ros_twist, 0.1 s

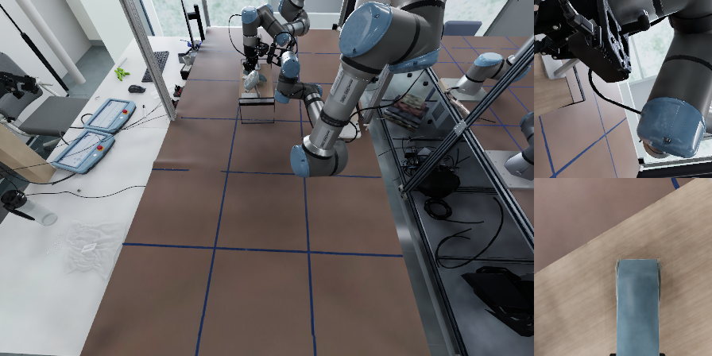R 509 -184 205, 1 -1 -100, 44 90 0, 36. L 316 -97 370, 3 -95 -30, -27 -30 91, 88. Camera 371 1116 1007, 2 -56 -83, -100 -4 0

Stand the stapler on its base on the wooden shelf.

right_twist: {linear: {x: 0.000, y: 0.000, z: 0.000}, angular: {x: 0.02, y: -0.03, z: 0.02}}
right_gripper: {position: 0.066}
left_twist: {linear: {x: 0.000, y: 0.000, z: 0.000}, angular: {x: 0.00, y: 0.00, z: 0.00}}
left_gripper: {position: 0.088}
